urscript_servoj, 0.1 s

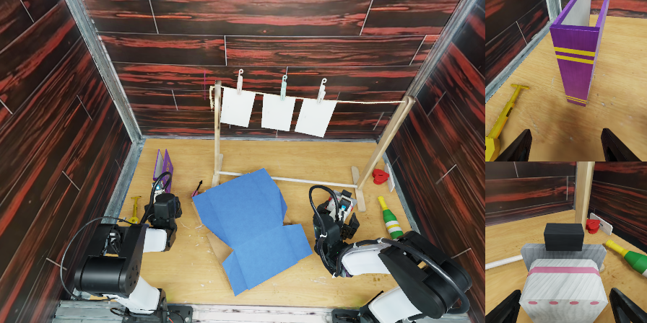R joints 36 90 18 45 60 23, 327 -268 104, 84 -49 -23, -50 -87 0, 90. L joints -1 90 23 34 -25 -9, 363 364 64, 77 40 -50, 40 -91 -10, 70. Camera -101 53 893, 63 2 -78, 3 -100 0
servoj([0.6197, 1.5711, 0.3151, 0.7926, 1.0523, 0.4046]) # right
rq_move(3) # right
servoj([-0.0156, 1.5762, 0.3986, 0.5951, -0.4343, -0.1653]) # left
rq_move(60) # left

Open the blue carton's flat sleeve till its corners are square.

servoj([0.6268, 1.5572, 0.3203, 0.7724, 1.0656, 0.4206]) # right
rq_move(1) # right
servoj([-0.0034, 1.4919, 0.5853, 0.1342, -0.3420, -0.2494]) # left
rq_move(130) # left
